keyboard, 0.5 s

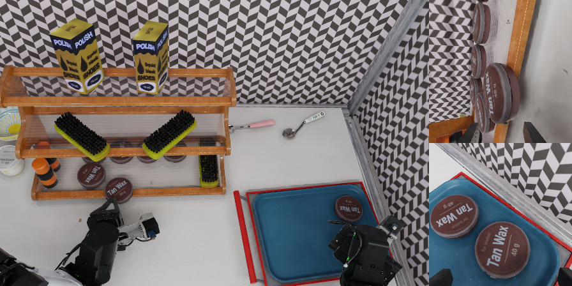R 421 798 271, 52 62 59, 75 -1 -66, 90. L -171 840 359, 0 40 92, 17 90 -39, 39. Camera 895, 7 83 56, 100 -9 0

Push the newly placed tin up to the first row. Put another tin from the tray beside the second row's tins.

R> f1 x1
